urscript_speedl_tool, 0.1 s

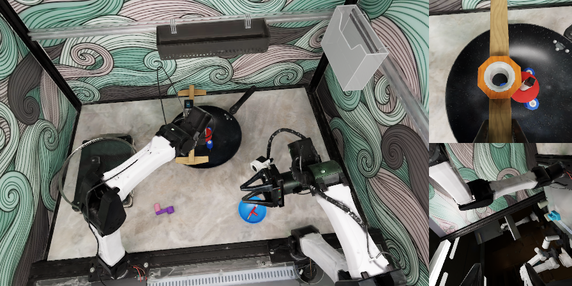R 67 639 231, -97 8 -22, 16 91 -39, 39. L -103 769 513, -4 74 67, 100 2 4, 18. Camera 968, -2 86 52, 100 3 0

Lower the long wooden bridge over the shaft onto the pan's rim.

speedl(in_tool([0.000, 0.000, 0.000, 0.00, 0.00, 0.00]), a=5) # right
rq_move(150) # right
speedl(in_tool([-0.005, -0.001, 0.018, 0.02, -0.06, -0.04]), a=5) # left
rq_move(255) # left
